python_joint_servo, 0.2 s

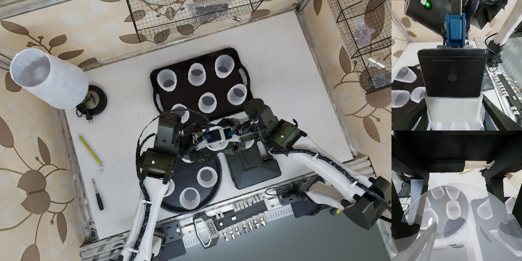R joints 29 89 64 -21 -47 -37, 289 -12 208, 6 88 -47, 100 -8 -2, 69. L joints -30 96 85 -42 52 46, 290 -9 261, -6 -87 -50, -100 6 2, 76. Camera 254 64 974, 11 -3 -99, -29 -96 0
right.servo_j([0.498, 1.552, 1.109, -0.359, -0.826, -0.642])
right.gripper.move(0.069)
left.servo_j([-0.516, 1.674, 1.483, -0.736, 0.905, 0.795])
left.gripper.move(0.076)

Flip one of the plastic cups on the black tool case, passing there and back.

right.servo_j([0.497, 1.552, 1.105, -0.354, -0.822, -0.634])
right.gripper.move(0.028)
left.servo_j([-0.517, 1.668, 1.473, -0.727, 0.905, 0.796])
left.gripper.move(0.035)
